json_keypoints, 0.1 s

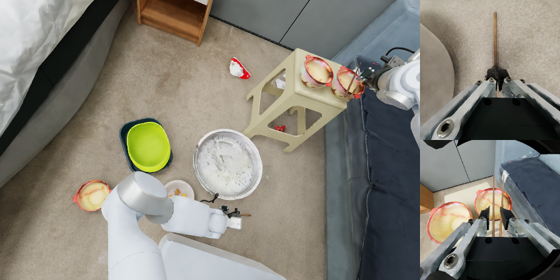R 845 -194 585, 71 -23 -66, -30 -95 0, 25. L 342 -30 12, 28 -44 -85, -95 -26 -17, 6. Camera 194 302 1025, 43 -11 -90, 29 -92 26
{"right": {"points": [759.7, -166.6, 664.5, 852.2, -172.6, 585.1, 838.6, -215.2, 585.1]}, "left": {"points": [308.7, 23.6, 114.0, 329.7, -32.9, 9.4, 354.0, -26.2, 13.8]}}

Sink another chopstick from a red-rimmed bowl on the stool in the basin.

{"right": {"points": [775.0, -171.8, 650.2, 867.5, -177.3, 570.6, 853.4, -221.1, 570.6]}, "left": {"points": [307.1, 23.4, 134.7, 329.7, -32.5, 30.4, 350.7, -26.8, 34.2]}}
